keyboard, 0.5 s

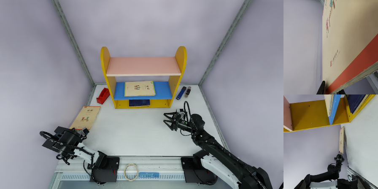R 161 668 353, -85 18 49, 11 98 -16, 69. L -507 836 341, -34 37 87, 22 93 -31, 14. Camera 894, 1 77 64, 100 -1 0

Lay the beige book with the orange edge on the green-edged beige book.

L> d25 r60 i2 e1 j2 x14
